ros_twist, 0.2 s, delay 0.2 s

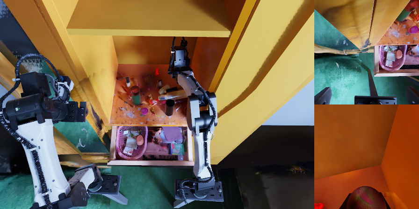R 636 -140 187, 88 -17 -45, -20 -98 -1, 29. L 192 278 319, 50 0 -87, 2 -100 1, 94. Camera -127 -37 895, 54 2 -84, 5 -100 2

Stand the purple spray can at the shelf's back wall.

right_twist: {linear: {x: 0.080, y: -0.043, z: -0.103}, angular: {x: 0.00, y: -0.04, z: -0.17}}
right_gripper: {position: 0.018}
left_twist: {linear: {x: 0.000, y: 0.000, z: 0.000}, angular: {x: 0.00, y: 0.00, z: 0.00}}
left_gripper: {position: 0.094}
